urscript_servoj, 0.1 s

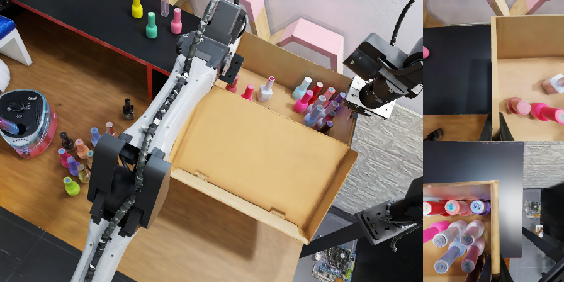R joints 30 84 73 -73 22 73, 264 -322 282, 26 -28 -92, -70 -71 1, 7. L joints -44 142 142 -45 0 2, 463 -46 284, 50 -49 -71, -71 -70 -3, 7. Camera 17 247 815, 41 -31 -86, -35 -92 17
servoj([0.5234, 1.4715, 1.2787, -1.2818, 0.3843, 1.2803]) # right
rq_move(236) # right
servoj([-0.7680, 2.4746, 2.4701, -0.7872, 0.0022, 0.0373]) # left
rq_move(237) # left

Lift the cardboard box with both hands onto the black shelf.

servoj([0.5224, 1.4741, 1.2322, -1.1955, 0.3870, 1.2786]) # right
rq_move(255) # right
servoj([-0.7561, 2.4716, 2.4032, -0.7180, 0.0362, 0.0202]) # left
rq_move(255) # left
